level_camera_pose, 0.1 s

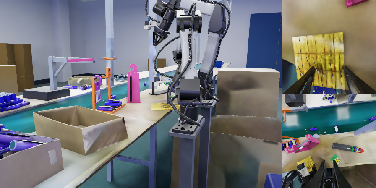R 81 -41 1365, -43 87 23, 49 1 87, 20. L 138 237 1132, -38 92 -12, 10 17 98, 73. Camera 258, 0 18 98, 100 0 0
R520490591457587523549501587020 L534559533462592488510517598073

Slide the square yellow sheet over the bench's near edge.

R520490591457587523549501587019 L535560529463592489518518597074
